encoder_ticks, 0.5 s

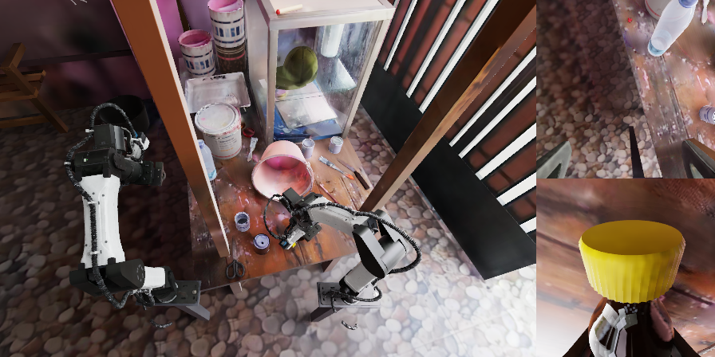R joints 40 92 54 -53 10 -92, 216 -169 37, 11 -14 -98, 75 66 -1, 49. L joints 12 78 99 -83 7 12, 281 348 304, 48 -3 -88, -3 -100 1, 94. Camera -172 -15 973, 56 -1 -83, 1 -100 2
2499,3089,2662,1447,2161,1001,49,2184,2932,3172,1102,2130,2182,94

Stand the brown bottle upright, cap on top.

2449,3010,2688,1459,1962,1084,5,2184,2932,3172,1102,2130,2182,94
